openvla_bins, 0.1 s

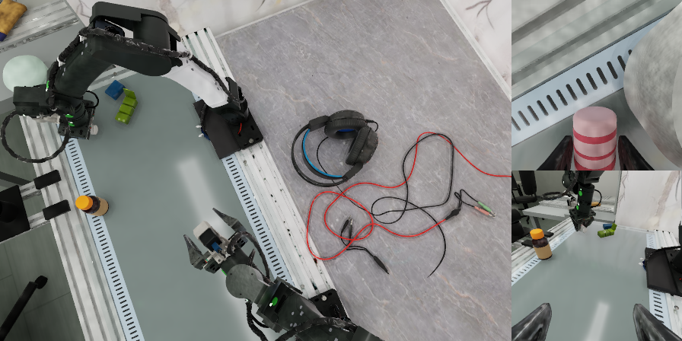R -117 122 730, -67 -63 40, 72 -67 16, 81. L -481 -116 917, -31 21 93, 8 -96 25, 42. Camera 876, 0 -25 -97

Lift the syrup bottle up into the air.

128 128 128 128 128 128 212 129 127 121 128 128 127 110
